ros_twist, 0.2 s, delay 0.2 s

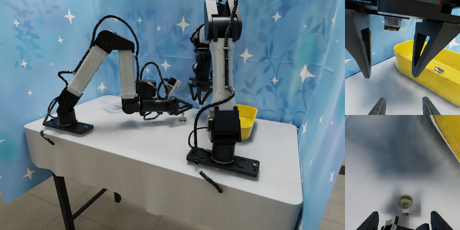R 311 -125 86, -10 9 -99, -71 -70 1, 60. L 270 -97 69, 56 -82 -7, -81 -57 15, 41. Camera -552 -388 370, 85 38 -37, 40 -91 0

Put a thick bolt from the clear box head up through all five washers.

finished: true
